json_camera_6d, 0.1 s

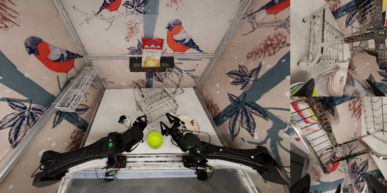R 126 147 575, -49 -67 56, -30 73 61, 90. L -22 158 566, 35 -37 86, 44 -74 -51, 79. Camera 797, -1 -64 -77
{"right": {"position": [0.126, 0.147, 0.575], "rotation": [0.822, -0.130, 0.555, -0.297, 0.733, 0.611], "gripper": 0.090}, "left": {"position": [-0.022, 0.158, 0.566], "rotation": [-0.823, -0.559, 0.097, 0.443, -0.740, -0.506], "gripper": 0.079}}

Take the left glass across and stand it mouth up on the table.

{"right": {"position": [0.134, 0.158, 0.591], "rotation": [0.863, -0.142, 0.484, -0.220, 0.758, 0.614], "gripper": 0.090}, "left": {"position": [-0.083, 0.148, 0.569], "rotation": [-0.787, -0.613, -0.069, 0.604, -0.743, -0.288], "gripper": 0.037}}
